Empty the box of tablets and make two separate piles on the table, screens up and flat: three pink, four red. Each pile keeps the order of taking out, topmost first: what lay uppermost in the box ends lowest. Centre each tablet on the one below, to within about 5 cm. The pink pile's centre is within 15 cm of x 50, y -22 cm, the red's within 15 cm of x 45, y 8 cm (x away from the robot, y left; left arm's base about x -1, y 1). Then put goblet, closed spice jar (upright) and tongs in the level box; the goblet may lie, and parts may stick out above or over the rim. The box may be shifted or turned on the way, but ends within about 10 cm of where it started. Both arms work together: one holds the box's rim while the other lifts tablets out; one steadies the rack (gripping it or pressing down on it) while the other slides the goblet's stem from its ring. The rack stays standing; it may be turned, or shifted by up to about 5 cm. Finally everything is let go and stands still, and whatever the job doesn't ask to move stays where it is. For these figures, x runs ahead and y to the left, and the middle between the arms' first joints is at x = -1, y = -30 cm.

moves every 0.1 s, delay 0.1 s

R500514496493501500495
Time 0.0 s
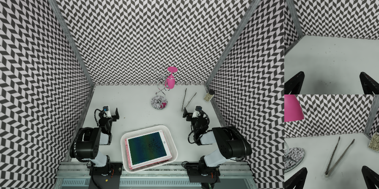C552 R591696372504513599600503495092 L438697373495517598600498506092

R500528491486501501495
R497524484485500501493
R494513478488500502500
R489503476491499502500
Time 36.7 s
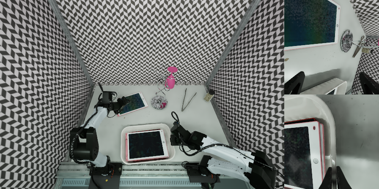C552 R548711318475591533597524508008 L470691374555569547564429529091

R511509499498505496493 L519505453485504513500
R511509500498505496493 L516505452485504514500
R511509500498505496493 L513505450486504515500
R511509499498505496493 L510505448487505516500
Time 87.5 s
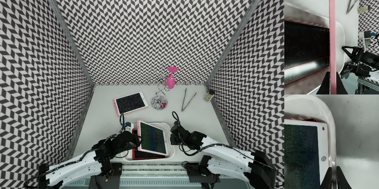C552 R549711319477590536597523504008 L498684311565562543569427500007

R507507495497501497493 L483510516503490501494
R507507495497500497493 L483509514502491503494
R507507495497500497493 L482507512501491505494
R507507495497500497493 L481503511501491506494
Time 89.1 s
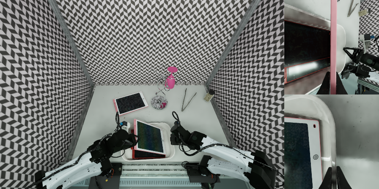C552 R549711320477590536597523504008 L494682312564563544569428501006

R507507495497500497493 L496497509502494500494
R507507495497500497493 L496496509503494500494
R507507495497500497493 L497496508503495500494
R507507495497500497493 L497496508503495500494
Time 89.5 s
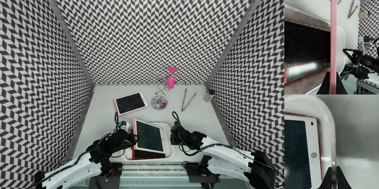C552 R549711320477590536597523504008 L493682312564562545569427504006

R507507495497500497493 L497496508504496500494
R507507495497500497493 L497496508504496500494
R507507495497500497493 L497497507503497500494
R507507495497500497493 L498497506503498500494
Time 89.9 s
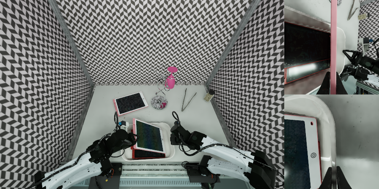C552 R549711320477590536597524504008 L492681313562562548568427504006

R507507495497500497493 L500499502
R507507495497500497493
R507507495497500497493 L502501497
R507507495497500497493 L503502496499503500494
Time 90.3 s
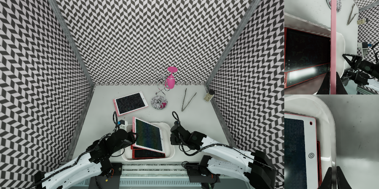C552 R549711320477590536597524504008 L491680315560560552569427505006

R507507495497500497493 L503502496498503500494
R507507495497500497493 L503502496498502500494
R507507495497500497493 L503502496
R507507495497500497493 L503501496
R507507495497500497493 L503501496
R507507495497500497493 L503501496
R507507495497500497493 L501499490496506499494
R507507495497500496493 L499496483494511499494
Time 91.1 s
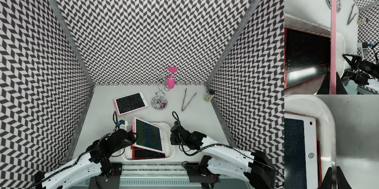C552 R549711320477590536597524504008 L491680315560560552569427504006

R507507495497500497493 L494481481495512494494
R507507495497500497493 L492468479496514490494
R507507495497500497493 L492458478498515486494
R507507495497500497493 L495454477499517485494
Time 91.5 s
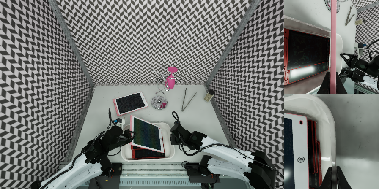C552 R549711320477590536597524504008 L487674316563558551565424505006

R507507495497500497493 L498457483501518485494
R507507495497500497493 L499462490503518486494
R507507495497500497493 L499474502504514489494
R507507495497500497493 L501483510505511491494
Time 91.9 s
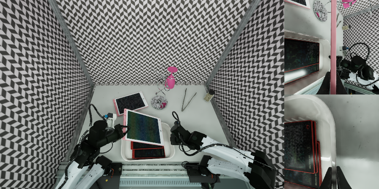C552 R549711320477590536597524504008 L480659319569546556555417501006

R507507495497500497493 L503489516505509492494
R507507495497500497493 L506489512505510492494
R507507495497500497493 L504493516505508493494
R507507495497500497493 L502498520504507493494
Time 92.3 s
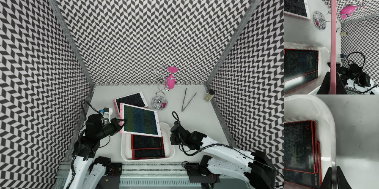C552 R549711320477590536597524504008 L476657327568543559553415501006

R507507495497500497493 L499502526504505493494
R507507495497500497493 L502503519503506493494
R507507495497500497493 L503504520503506493494
R507507495497500497493 L502503522503506493494
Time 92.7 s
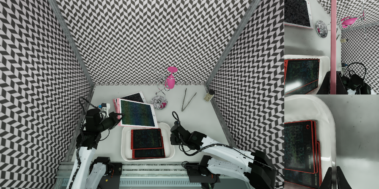C552 R549711320477590536597524504008 L471659339565541564551414504006

R507507495497500497493 L499503527504505492494
R507507495497500497493 L498505530504504492494
R507507495497500497493 L499506530503504492494
R507507495497500497493 L500505528503505492494
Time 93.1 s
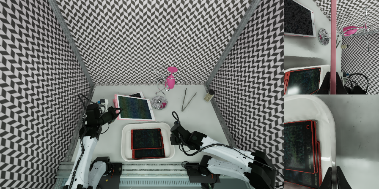C552 R549711320477590536597524504008 L466663351561540568549413507006

R507507495497500497493 L499502528504504491494
R507507495497500497493 L499502529504504491494
R507507495497500497493 L500501528504504491494
R507507495497500497493 L500502529503504491494
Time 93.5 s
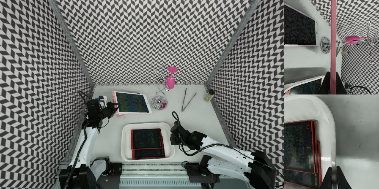C552 R549711320477590536597524504008 L461668363558539572547412510006

R507507495497500497493 L499501530503504491494
R507507495497500497493 L499497529504504492494
R507507495497500497493 L498494531506504492494
R507507495497500497493 L498493532507504492494
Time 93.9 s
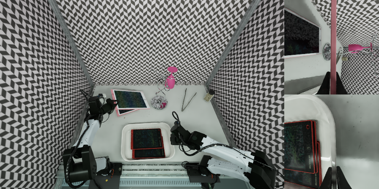C552 R549711320477590536597524504008 L457674375556538574543411514006

R507507495497500497493 L499494530506504492494
R507507495497500497493 L500498529506504492494
R507507495497500497493 L500501529507504491494
R507507495497500497493 L503498521507505492494
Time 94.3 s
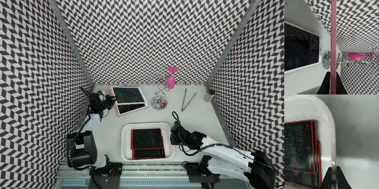C552 R549711320477590536597524504008 L452678386553535577539409514006

R507507495497500497493 L503504517507506492494
R507507495497500497493 L504507514508507493494
R507507495497500497493 L506515511510508492494
R507507495497500497493 L507523506509508492494
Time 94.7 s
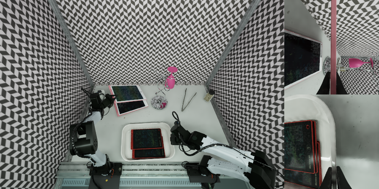C552 R549711320477590536597524504008 L449684394552531580535407513006

R507507495497500496493 L510528497508509492494
R507507495497500497493 L512527491507510492494
R507507495497500497493 L513520489507510493494
R507507495497500497493 L513514488504510493494
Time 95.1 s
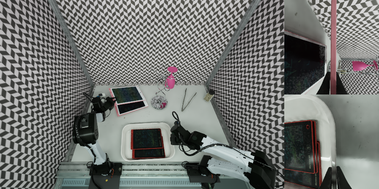C552 R549711320477590536597524504008 L447696397552526581531405510006

R507507495497500497493 L514509487502510494494
R507507495497500497493 L514508486500510495494
R507507495497500497493 L514511485498510495494
R507507495497500497493 L514514484497509495494
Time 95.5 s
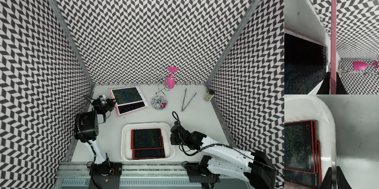C552 R549711320477590536597524504008 L447699397553523582529405508006

R507507495497500497493 L514515484496509495494
R507507495497500497493 L515515484496509495494
R507507495497500497493 L514514485496509495494
R507507495497500497493 L514514485496509494494
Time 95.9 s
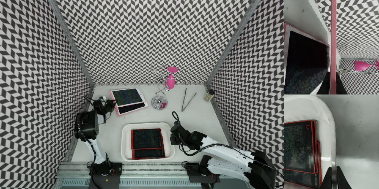C552 R549711320477590536597524504008 L447702397553524581529405510006

R507507495497500497493 L514512485496509495494
R507507495497500497493 L514509485497509495494
R507507495497500497493 L515505485498509495494
R507507495497500497493 L515505485498509495494
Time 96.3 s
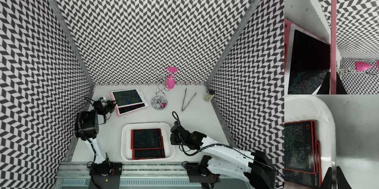C552 R549711320477590536597524504008 L447705396553526581528405512006

R507507495497500497493 L515505485498509495494
R507507495497500497493 L514505486498509495494
R507507495497500497493 L513503488499509495494
R507507495497500497493 L511501491499507496494
R507507495497500497493 L508500493500505497494
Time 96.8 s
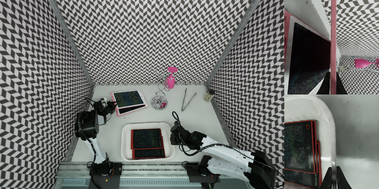C552 R549711320477590536597524504008 L449706394557525578526404512006

R507507495497500497493 L505499496500503499494
R507507495497500497493 L503498498
R507507495497500497493 L501499500
R507507495497500497493
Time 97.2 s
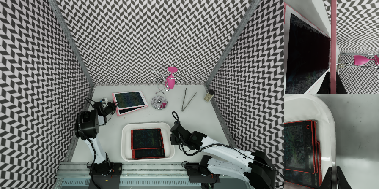C552 R549711320477590536597524504008 L451706393560524576524404511006

R507507495497500497493
R507507495497500497493
R507507495497500497493 L501503501498500505514
R507507495497500497493 L502507501497500510508
R507507495497500497493 L502510502495500513519
R507507495497500497493 L501510503494499516511
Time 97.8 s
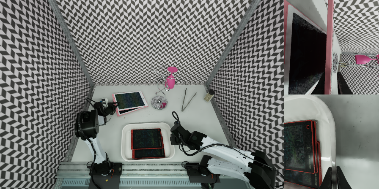C552 R549711320477590536597524504008 L451708392560527575528405513018

R507507495497500497493 L503510504494499518521
R507507495497500496493 L503512503494498519515
R507507495497500497493 L501515501493498519521
R507507495497500497493 L500516500492498519514
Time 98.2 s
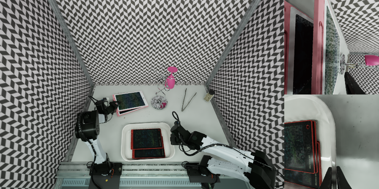C552 R549711320477590536597524504008 L452710393556538573540410515044

R507507495497500497493 L489511497493498516511
R507507495497500497493 L479505494495498514505
R507507495497500497493 L471490491496498510513
R507507495497500497493 L467477490497498507511
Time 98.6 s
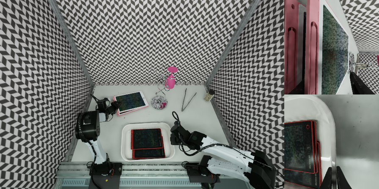C552 R549711320477590536597524504008 L451714392552548571551416519061

R507507495497500497493 L472456491498498505527
R507507495497500497493 L482441492498500504522
R507507495497500497493 L509445488494505505511
R507507495497500497493 L530461481487508506500
